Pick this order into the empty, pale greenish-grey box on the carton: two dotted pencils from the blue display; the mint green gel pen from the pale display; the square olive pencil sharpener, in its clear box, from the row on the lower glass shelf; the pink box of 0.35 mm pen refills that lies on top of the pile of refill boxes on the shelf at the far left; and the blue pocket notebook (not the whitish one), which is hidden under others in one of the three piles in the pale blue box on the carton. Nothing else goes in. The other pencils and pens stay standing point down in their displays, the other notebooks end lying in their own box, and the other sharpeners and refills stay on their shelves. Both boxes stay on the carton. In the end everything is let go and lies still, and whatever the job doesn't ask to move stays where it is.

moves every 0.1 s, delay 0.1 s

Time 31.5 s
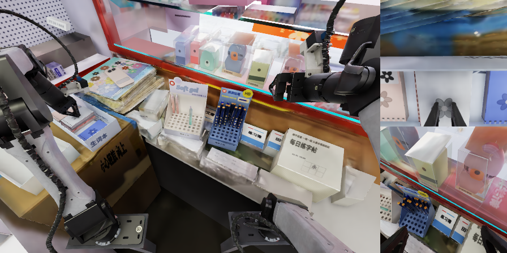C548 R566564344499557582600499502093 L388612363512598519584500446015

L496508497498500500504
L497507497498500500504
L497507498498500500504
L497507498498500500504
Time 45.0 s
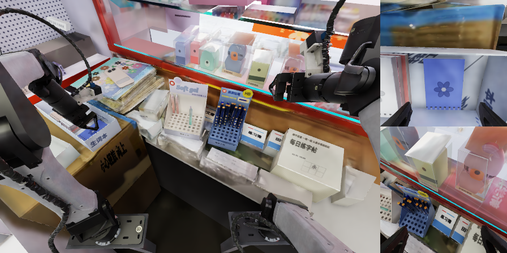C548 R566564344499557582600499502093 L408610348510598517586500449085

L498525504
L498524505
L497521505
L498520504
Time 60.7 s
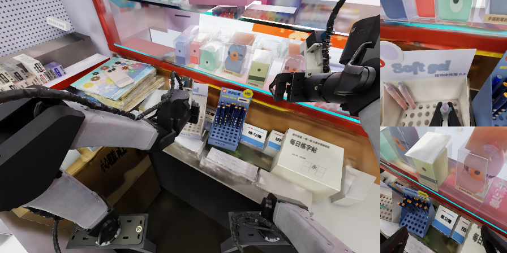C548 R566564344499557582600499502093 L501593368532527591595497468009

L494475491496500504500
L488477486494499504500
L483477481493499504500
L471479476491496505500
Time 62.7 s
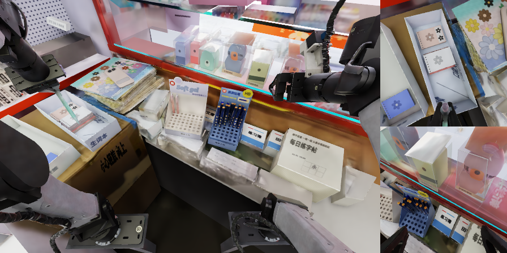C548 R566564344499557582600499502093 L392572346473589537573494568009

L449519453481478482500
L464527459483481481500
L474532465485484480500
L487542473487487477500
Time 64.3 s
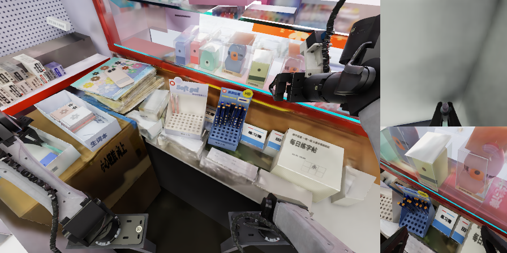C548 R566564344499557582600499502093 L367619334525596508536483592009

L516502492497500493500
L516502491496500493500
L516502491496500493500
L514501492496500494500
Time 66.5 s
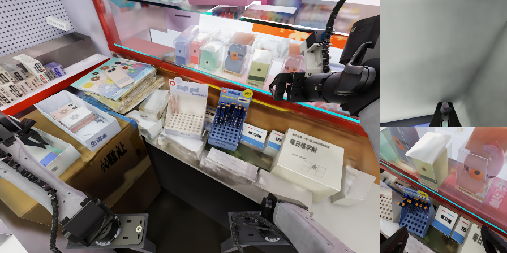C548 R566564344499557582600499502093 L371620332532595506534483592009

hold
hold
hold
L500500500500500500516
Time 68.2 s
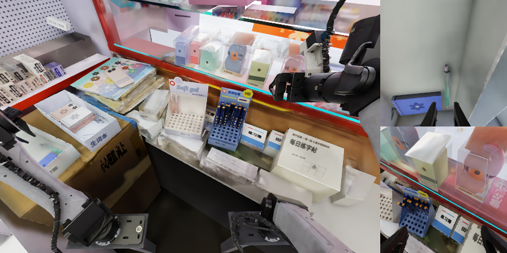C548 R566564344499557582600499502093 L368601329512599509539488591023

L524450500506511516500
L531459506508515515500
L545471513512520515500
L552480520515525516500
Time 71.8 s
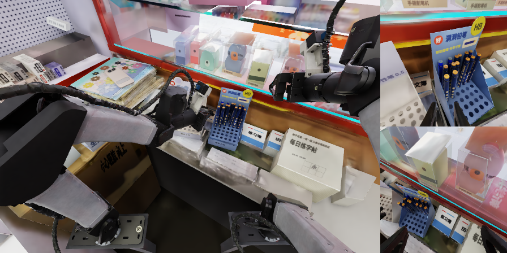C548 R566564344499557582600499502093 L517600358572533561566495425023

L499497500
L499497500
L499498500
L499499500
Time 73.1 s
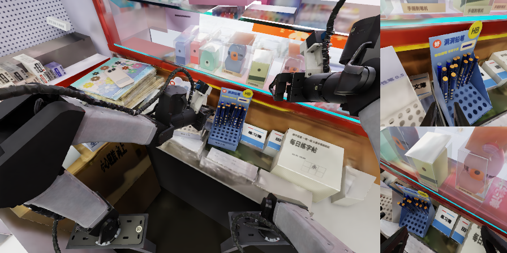C548 R566564344499557582600499502093 L518600358572533561566495425023

L523512518
L523506519
L519501518
L517500517
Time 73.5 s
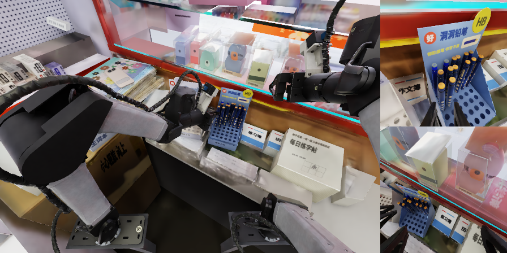C548 R566564344499557582600499502093 L524604362573535558564493424023

L511500513
L507500510
L504500507
L503500506
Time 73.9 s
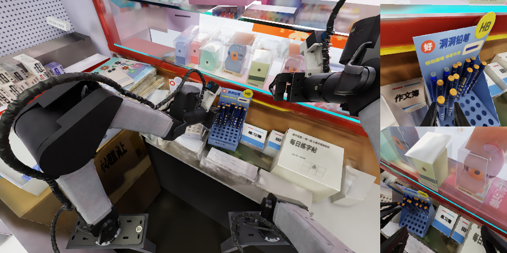C548 R566564344499557582600499502093 L526604364573535559565493424023

L503500506
L503500506
L503501505
L502501503
hold
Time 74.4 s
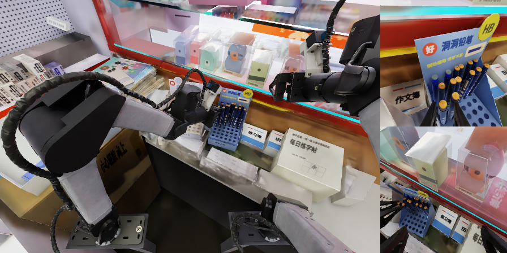C548 R566564344499557582600499502093 L527604365573534560565493425023

hold
hold
hold
hold
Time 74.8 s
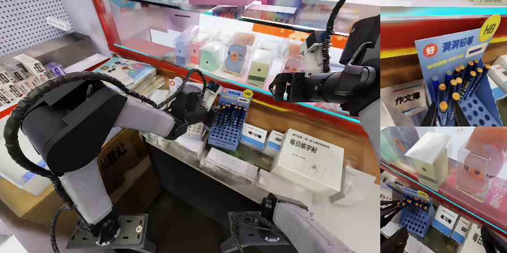C548 R566564344499557582600499502093 L527604365573534560565493425023

hold
L500500501500501500494
L499500501500501500494
L499500501500500500488
L498500501500500501490
L498493501500500501492
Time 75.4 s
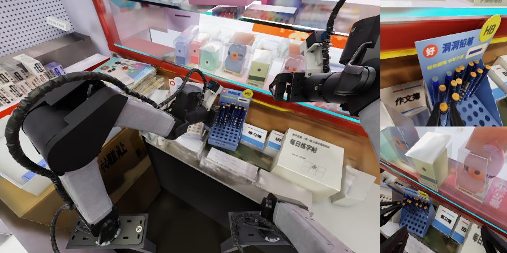C548 R566564344499557582600499502093 L527604365573534560565493425012

L498486501500500501495
L497475502500500501495
L496463501500500500495
L495452500501500500504
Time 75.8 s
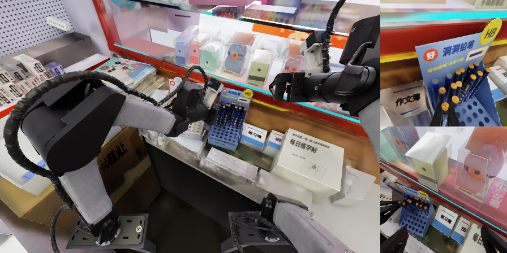C548 R566564344499557582600499502093 L528600366572535560565493425008

L495449499
L494452495
L492457491497501502500
L487466484496500505500
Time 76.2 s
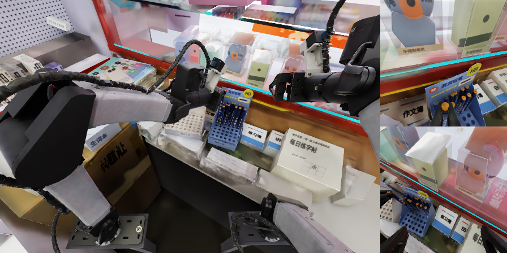C548 R566564344499557582600499502093 L528582367573531561565494425008

L482470478496499507500
L472479472496497509500
L464485469495495511500
L452492473493490512500
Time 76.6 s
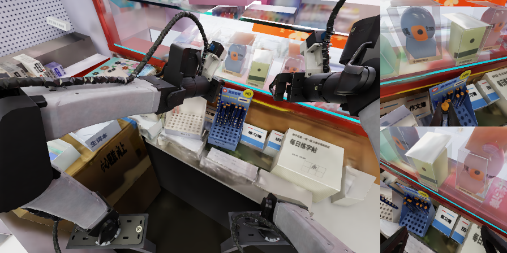C548 R566564344499557582600499502093 L523571361571534562567495426008

L442500478490485512500
L425509487485478511500
L412515493480472510500
L399518497477466509500
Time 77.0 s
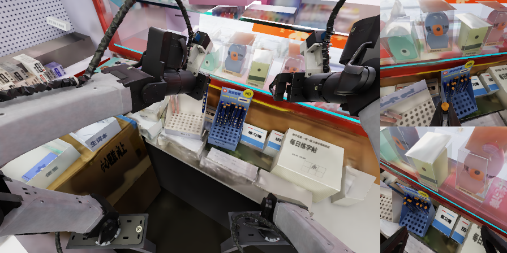C548 R566564344499557582600499502093 L505567357557544570579495439008

L396516495476465508500
L396511492476465507500
L396509489476465506500
L398511484475465505500
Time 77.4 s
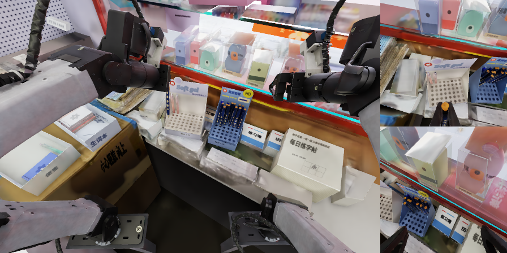C548 R566564344499557582600499502093 L473567360526560576596490475008

L400514480475466504500
L402517476474466502500
L404520473473467501500
L407519468474468498500
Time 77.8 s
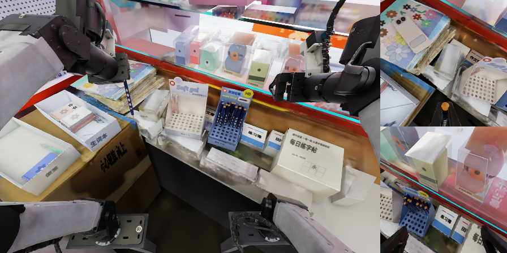C548 R566564344499557582600499502093 L440567359497574567598491515008

L410518464475469496500
L414517459476470494500
L419517457477471492500
L427517456479473490500
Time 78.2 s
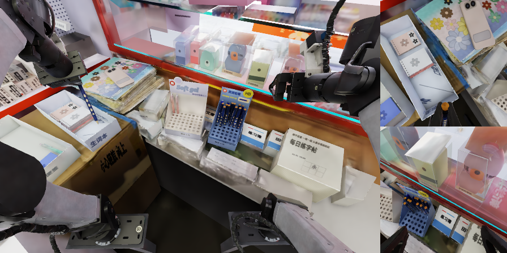C548 R566564344499557582600499502093 L407570353478585547585494552008

L435516456481475489500
L450515459484480489500
L461513462487484489500
L472512466489487489500
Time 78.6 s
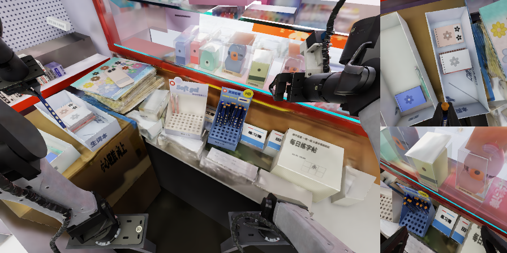C548 R566564344499557582600499502093 L384573344474592529568497574008

L476511470490488489500
L475518471490487486500
L473525470489486483500
L478538471489486479500
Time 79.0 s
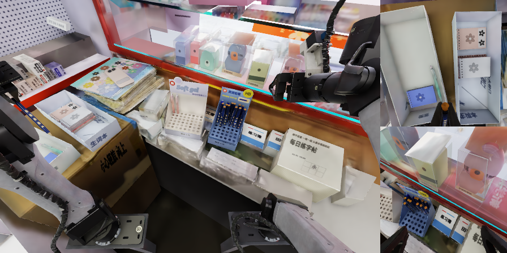C548 R566564344499557582600499502093 L373576339476595520558497582008

L485546475490487476500
L499553481492491473500
L507553487494493473500
L513553491495495473500
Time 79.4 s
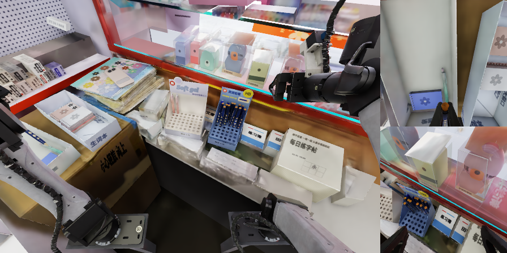C548 R566564344499557582600499502093 L363592334495599510545493589008

L517555493496495473500
L517554493496496473500
L517552493497496474500
L515540493497496478500
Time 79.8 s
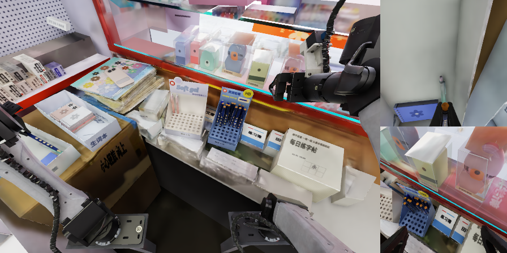C548 R566564344499557582600499502093 L363610335516599507540487591008

L516530492498497481500
L516515492498498486500
L515506491498499489500
L515503491498499491500
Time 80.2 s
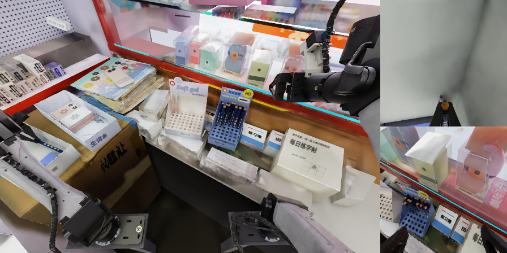C548 R566564344499557582600499502093 L364616335524597507536484592008

L514502491498499491500
L514502490498499491500
L514502490497499491500
L514503489497500492500
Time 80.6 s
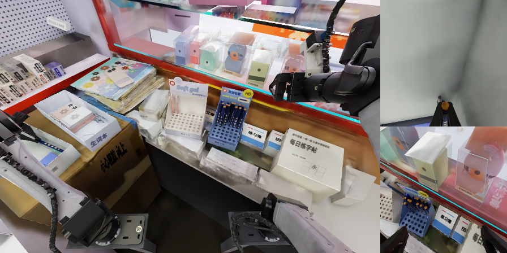C548 R566564344499557582600499502093 L364617335525596508535483592008

L512502491497500493500
L509501493498500495500
L504498497
L502499499
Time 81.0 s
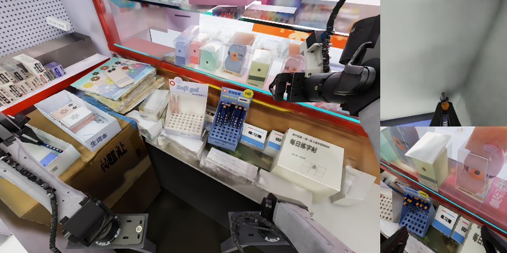C548 R566564344499557582600499502093 L367617333531595506534483592008

hold
hold
hold
L499500500500500501516
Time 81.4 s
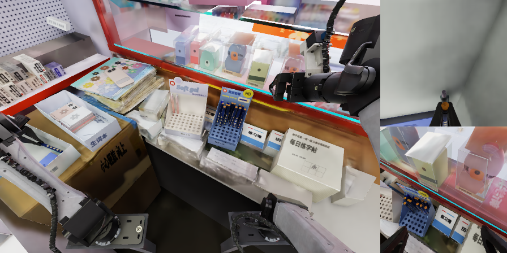C548 R566564344499557582600499502093 L368617333532595506534483592008

L499500500500500501516
L499500500500500501511
hold
hold
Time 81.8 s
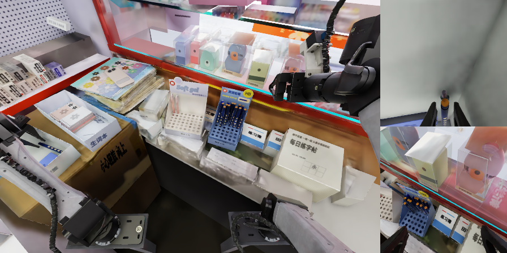C548 R566564344499557582600499502093 L368617332532595506534483592023

hold
L498493500501501503500
L498486499501501505500
L497470496502502510500
L496455494502502515500
L496438492504503520500
L498430490504504522500
L503434492504505522500
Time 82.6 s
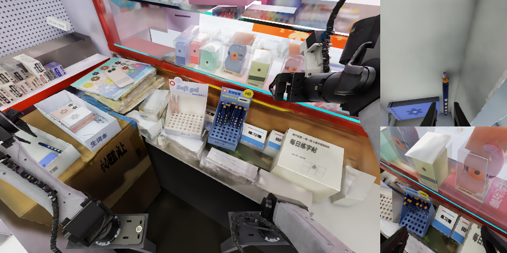C548 R566564344499557582600499502093 L367604330518598509538484591023

L508440495504507521500
L520453501506511520500
L529463506507515518500
L542476514510520518500
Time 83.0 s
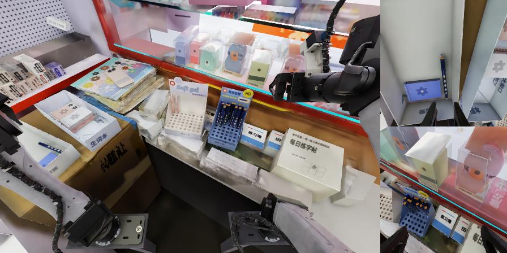C548 R566564344499557582600499502093 L373589329502599513548487587023

L548482522513524519500
L559487530517529521500
L564485537521532522500
L568485539524533522500
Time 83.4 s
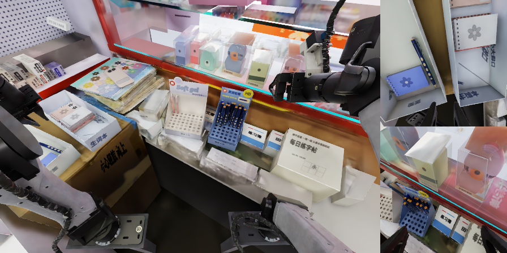C548 R566564344499557582600499502093 L397587334495597524573487567023

L569484540526532521500
L571485536527530519500
L573485534528529517500
L574484531528526514500
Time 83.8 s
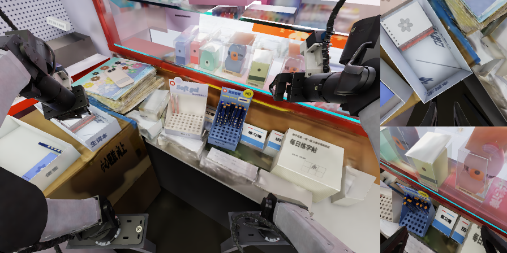C548 R566564344499557582600499502093 L425588340495589545595490530023

L576483529529524511500
L577484525529522507500
L579484521529520504500
L580483517528518500500
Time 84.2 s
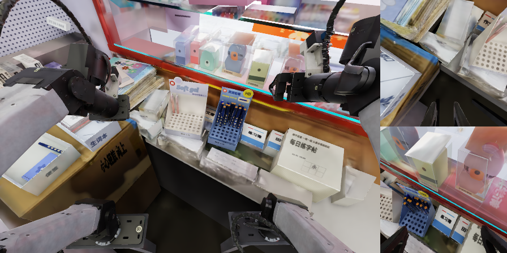C548 R566564344499557582600499502093 L453590343507579560600496494023

L583481514529516496500
L584481512528515493500
L585480510528515491500
L586481514527514488500
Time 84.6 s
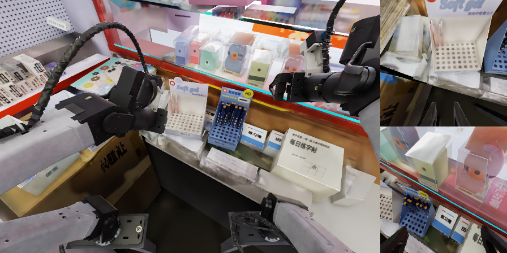C548 R566564344499557582600499502093 L482593341525568569594500466023

L588484518526513486500
L585487527524511484500
L582488533523511482500
L570486537521508481500
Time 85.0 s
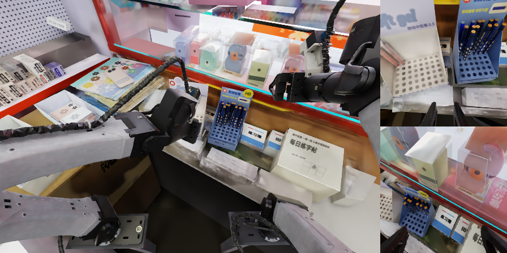C548 R566564344499557582600499502093 L507601344540558571587501451023

L561483536520508480500
L549476529517506481500
L540470523515506482500
L529463517513504485500
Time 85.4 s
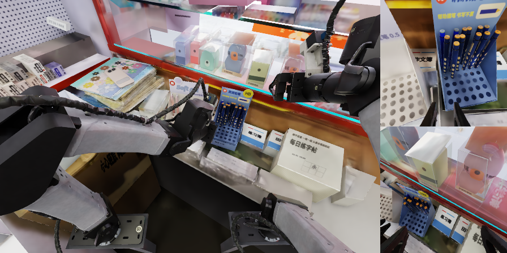C548 R566564344499557582600499502093 L518608351547551572584499446023

L522460513512503487500
L517464509510502489500
L514469507509501491500
L513472506508501492500
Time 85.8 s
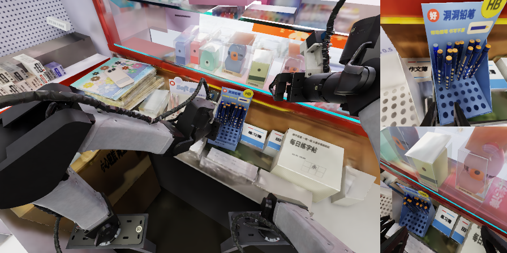C548 R566564344499557582600499502093 L522605353551545574583496445023

L512473506507501492500
L509477506506500493500
L506484504504500495500
L503492502502500497500
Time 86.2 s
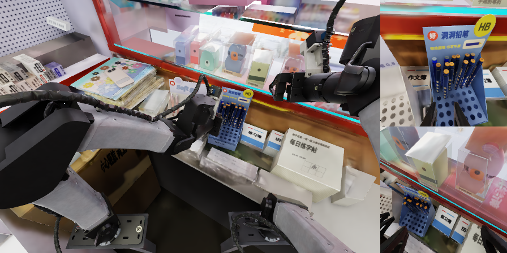C548 R566564344499557582600499502093 L524599355554537576583494444023

L502497500
hold
hold
hold
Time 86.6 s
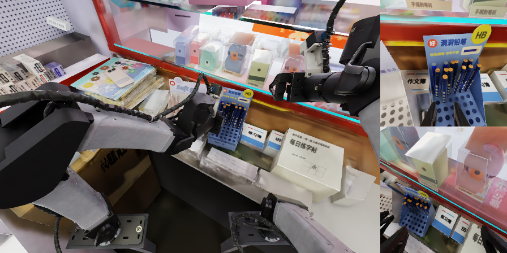C548 R566564344499557582600499502093 L525598355554536576583494444023

hold
L502504503499500501500
L505507507499500502500
L509511513498500503500
L511515517498501504500
L512514519498501504500
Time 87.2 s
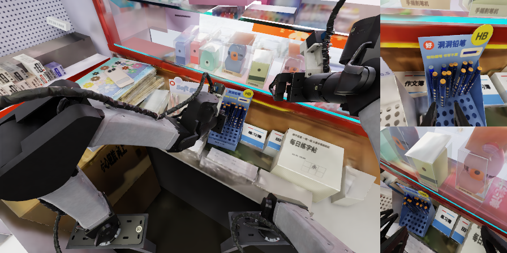C548 R566564344499557582600499502093 L528600358554537576582494444023

L511513518498501503500
L507510517498500503500
L504509516498499503500
L500508511498499503500
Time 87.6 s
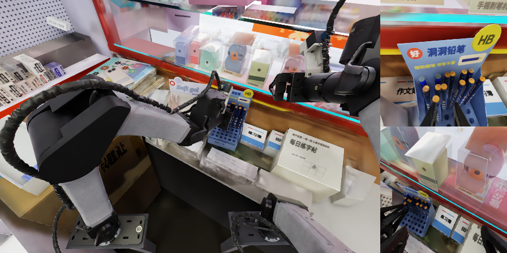C548 R566564344499557582600499502093 L534602363555537575582495443023

L496508506498500503500
L493509503498500503500
L493508503498500503500
L493508502498499503500
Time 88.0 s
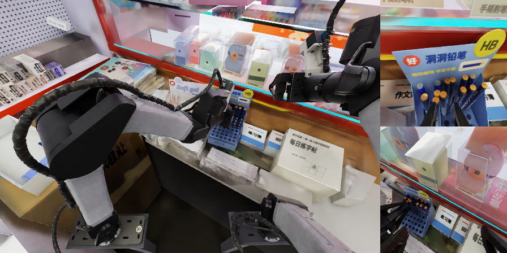C548 R566564344499557582600499502093 L534602364555537575582494443023

L493508502498499503500
L494507502
L496506501
L498504500
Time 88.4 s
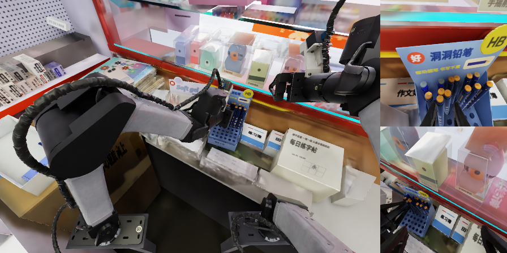C548 R566564344499557582600499502093 L533603365554539575582495443023

L499503499
L500503499
L500502499
L500502499
L500502499
L500502499
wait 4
L501502501
L502503503
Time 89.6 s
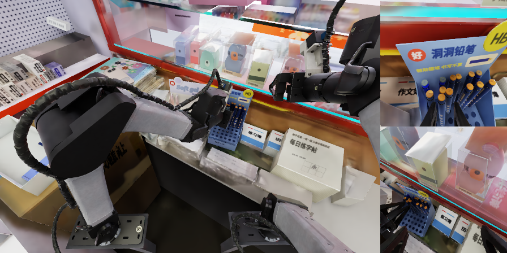C548 R566564344499557582600499502093 L533604365553540574582496443023

L503503504
L504501506
L504496506
L504492506502500498500
